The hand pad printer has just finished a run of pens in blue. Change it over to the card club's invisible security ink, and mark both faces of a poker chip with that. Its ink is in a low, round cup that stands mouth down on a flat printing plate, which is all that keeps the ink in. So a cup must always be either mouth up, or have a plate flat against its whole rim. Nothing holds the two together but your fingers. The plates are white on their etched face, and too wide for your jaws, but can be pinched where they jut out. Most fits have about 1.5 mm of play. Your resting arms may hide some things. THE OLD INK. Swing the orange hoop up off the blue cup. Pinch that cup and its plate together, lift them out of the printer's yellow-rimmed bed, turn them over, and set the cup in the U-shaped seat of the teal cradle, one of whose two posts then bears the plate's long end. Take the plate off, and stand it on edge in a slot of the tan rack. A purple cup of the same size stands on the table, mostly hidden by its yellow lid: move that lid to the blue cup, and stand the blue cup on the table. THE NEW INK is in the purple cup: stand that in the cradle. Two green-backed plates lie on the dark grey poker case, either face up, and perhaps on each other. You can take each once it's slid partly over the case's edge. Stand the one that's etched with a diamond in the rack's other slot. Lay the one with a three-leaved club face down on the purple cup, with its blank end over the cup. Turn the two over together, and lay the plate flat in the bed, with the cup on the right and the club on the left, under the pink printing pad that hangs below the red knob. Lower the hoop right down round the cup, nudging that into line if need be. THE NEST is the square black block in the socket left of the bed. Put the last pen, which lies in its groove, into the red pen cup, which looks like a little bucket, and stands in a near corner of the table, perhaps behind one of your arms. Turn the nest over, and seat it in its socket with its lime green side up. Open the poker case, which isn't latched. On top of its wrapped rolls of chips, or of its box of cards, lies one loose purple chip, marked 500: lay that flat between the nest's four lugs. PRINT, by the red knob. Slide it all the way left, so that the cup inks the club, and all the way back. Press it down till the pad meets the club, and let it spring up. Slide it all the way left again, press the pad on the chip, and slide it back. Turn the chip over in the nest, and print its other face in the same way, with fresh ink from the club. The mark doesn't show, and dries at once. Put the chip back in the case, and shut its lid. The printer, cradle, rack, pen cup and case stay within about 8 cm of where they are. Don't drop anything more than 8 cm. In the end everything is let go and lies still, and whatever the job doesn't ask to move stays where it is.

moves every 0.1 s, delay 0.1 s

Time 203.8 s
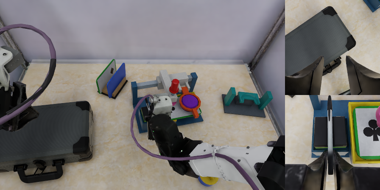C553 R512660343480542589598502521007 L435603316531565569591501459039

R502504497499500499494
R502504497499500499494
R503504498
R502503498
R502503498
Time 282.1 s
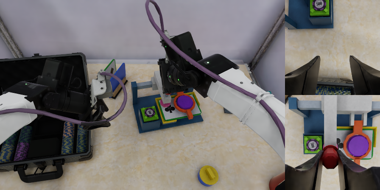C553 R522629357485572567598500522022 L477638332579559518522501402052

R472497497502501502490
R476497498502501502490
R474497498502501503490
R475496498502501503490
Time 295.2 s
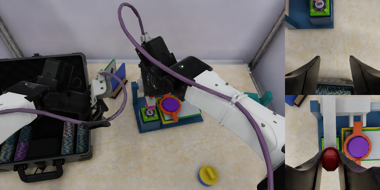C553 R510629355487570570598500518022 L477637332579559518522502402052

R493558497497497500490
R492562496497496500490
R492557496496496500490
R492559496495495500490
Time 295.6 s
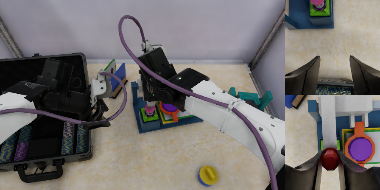C553 R510634355487567573599501517022 L477637332579559518522502402052

R492554496492495499490
R493550495491494499490
R493538496490494498490
R494526496490494498490
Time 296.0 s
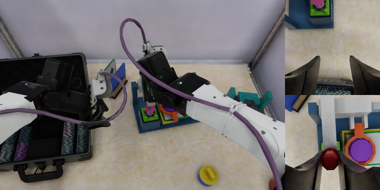C553 R510634355487564575599501516022 L477637332579559518522502402052

R495513496490494498490
R496503497490494498490
R496500497490494498490
R497497497491494498490
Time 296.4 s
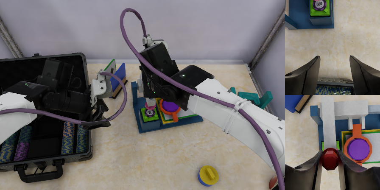C553 R510629355487566574599501516022 L477637332579559518522502402052

R498493497493494499490
R498488498496494500490
R498488498498494501490
R498488498500495501490
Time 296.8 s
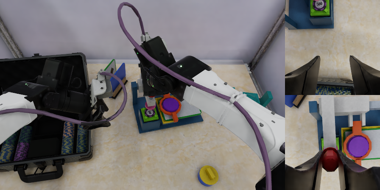C553 R510629355488571569599500516022 L477637332579559518522502402052

R498488498500495501490
R498488498501495501490
R502488499501495501490
R506489500501495501490
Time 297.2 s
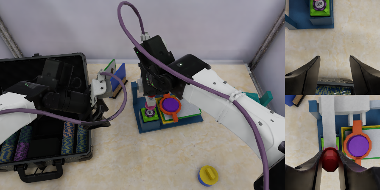C553 R510629355489572568599500516022 L477637332579559518522502402052

R517491502501495501490
R528492504501495501490
R540494506501495501490
R549495507502495499490
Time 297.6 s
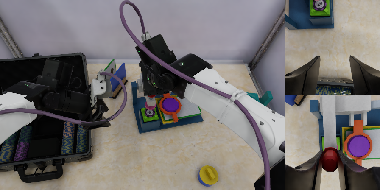C553 R510629355486573567598503518022 L477637332579559518522502402052

R545496506503496498490
R541497505503496498490
R536497504503497498490
R535498504502497497490
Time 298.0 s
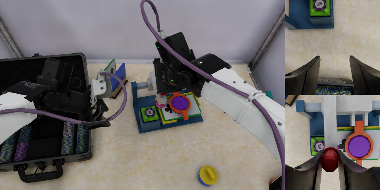C553 R520629357485572567598504519022 L477637332579559518522502402052

R531498503502497497490
R530499503502497497490
R529500503502497497490
R529500503502497497490
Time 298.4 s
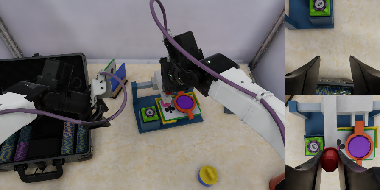C553 R524629358484572567598504519022 L477637332579559518522502402052

R527500502502497497490
R521500501502497497490
R516501500502497497490
R512500499502497497490
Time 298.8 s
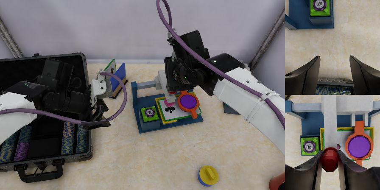C553 R527629359484572567598504519022 L477637332579559518522502402052

R511500499502497497490
R511500499502497497490
R512500499502497497490
R512500500502498497490
R513500500502498497490
R511501499502497497490
R510501499501497497490
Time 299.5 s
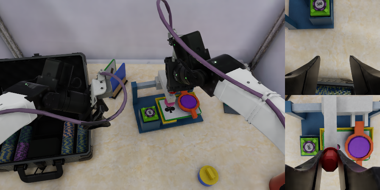C553 R528629359484571568598503519022 L477637332579559518522502402052

R508501499500498498490
R504501498
R504501498
R504501498
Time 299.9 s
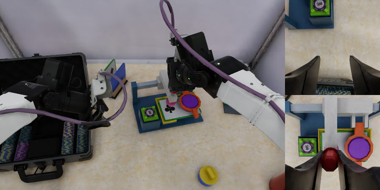C553 R529629359483571569598503521022 L477637332579559518522502402052

R504501498
R504501498
R504501498
R504501498
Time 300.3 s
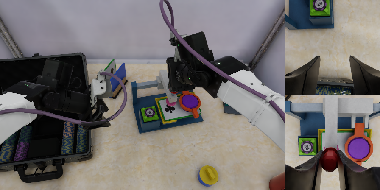C553 R529629359482571568597503522022 L477637332579559518522502402052

R503501498
R503501498
R503501498
R503501498 L487501500
R503501498 L475501500
R503500498499500498506 L463501499
R502500498 L459500497
R502500498499501498514 L474498494
R502500498499501498509 L489496492499504499500
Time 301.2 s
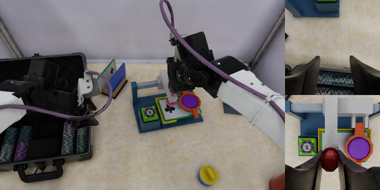C553 R529629359482571569597503522023 L466639334577560522526502403052

R501500498499501498521 L500495492499505498500
R497512499496500498512 L502496493499504498500
R496524500493500497522 L503496495499503498500
R495527498492500497513 L504497495499503498500
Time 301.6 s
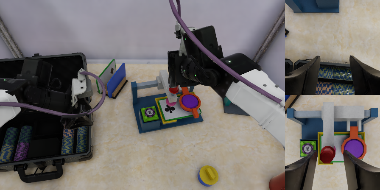C553 R530621359482566573598503521046 L463638333577560520524502403052

R494527499492500497514 L503497496
R494526499493499497506 L502498498
R496517494493500498500
R499503487495500499500
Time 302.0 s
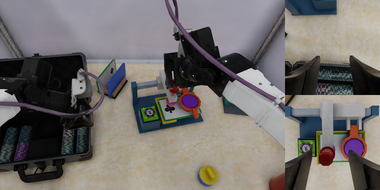C553 R530625360484569571598502521061 L464637332578559519522501402052

R501478474
R501459463
R488465457499500502496
R477476455498500502500
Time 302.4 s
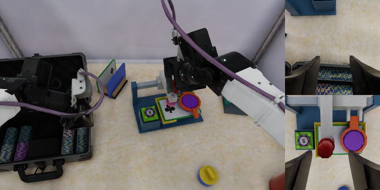C553 R531624354486573567598500521061 L464637332579559518522501402052

R460515473495501501493
R450551491492501499495
R448574511492503499495
R448584524494503499500
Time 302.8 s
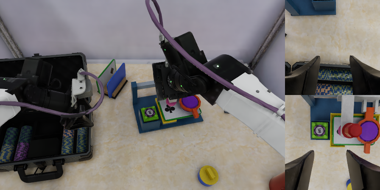C553 R520625346484575564597501524054 L464638332579559518522501402052

R463573524498503501500
R476557520501503502500
R488535512504502503500
R493520509505502504500
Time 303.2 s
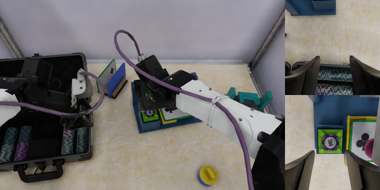C553 R510649352488580559597499522053 L464638332579559518522501402052

R496513505504502503500
R498509503502501502500
R498506501
R499506500
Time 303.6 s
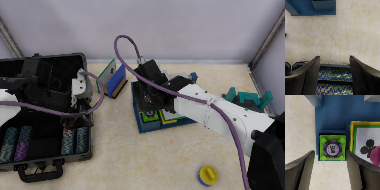C553 R509651354486578561598500522053 L464638332579559518522501402052

R500507499
R500507499
R501507498
R501505498
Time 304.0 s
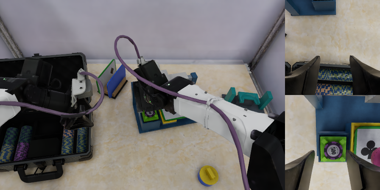C553 R508652354486577562598501522053 L464638332579559518522501402052

R500503499
hold
hold
hold
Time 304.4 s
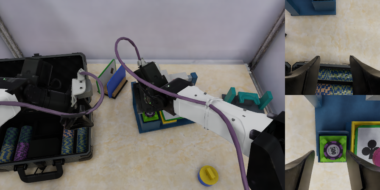C553 R509653354486578561598501521053 L464638332579559518522501402052

hold
R502505499
R503511499
R503510499
R503510500
R501507502
